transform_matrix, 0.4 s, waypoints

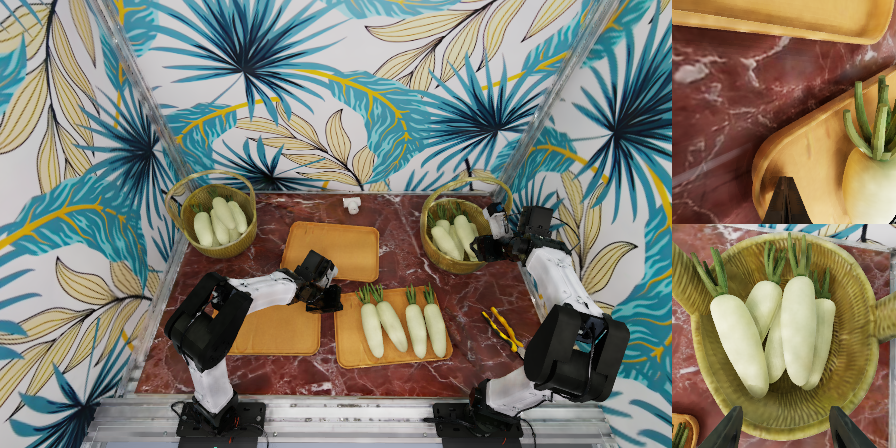R 406 -381 154, 62 12 -78, 19 -98 0, 61. L 278 23 18, 7 -58 -81, -14 -81 57, 0. Camera -100 37 889, 62 0 -79, 0 -100 1
right matrix: 0.765 0.187 0.616 0.406 0.145 -0.982 0.118 -0.381 0.627 -0.001 -0.779 0.154; gripper: 0.061
left matrix: 0.988 -0.136 0.067 0.278 -0.072 -0.808 -0.584 0.023 0.134 0.573 -0.809 0.018; gripper: 0.000

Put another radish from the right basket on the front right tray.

right matrix: 0.738 0.201 0.644 0.428 0.143 -0.980 0.142 -0.398 0.659 -0.012 -0.752 0.166
left matrix: 0.995 -0.097 0.038 0.267 -0.064 -0.857 -0.511 0.041 0.082 0.506 -0.859 -0.003
